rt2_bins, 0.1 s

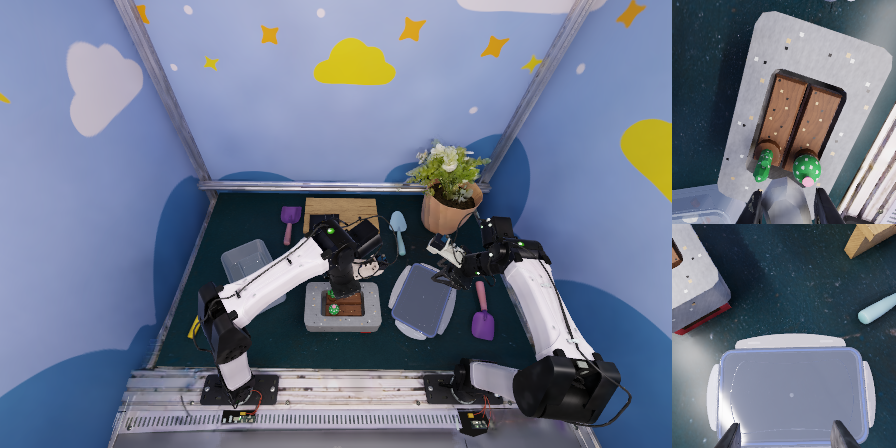R 259 -243 204, 30 48 -82, 85 -52 0, 47. L 206 24 214, 11 -13 -99, -95 -30 -7, 27. Camera -121 65 880, 63 -2 -78, -1 -100 2

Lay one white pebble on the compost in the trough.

0 128 128 128 128 128 128 126 126 125 122 130 130 121 195
